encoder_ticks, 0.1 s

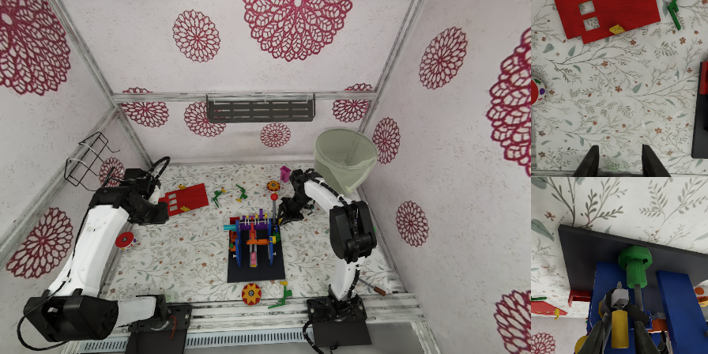R joints 14 108 82 -67 -32 88, 310 -133 113, -15 50 -85, -96 -29 1, 26. L joints 0 76 79 -75 0 -2, 269 303 233, 31 0 -95, 2 -100 1, 34. Camera -116 -46 884, 65 -3 -76, -4 -100 0
2209,3281,2982,1291,1682,3048,26,2045,2916,2948,1192,2051,2027,34

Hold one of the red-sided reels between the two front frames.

2209,3275,2982,1290,1682,3047,27,2045,2916,2948,1192,2051,2027,34
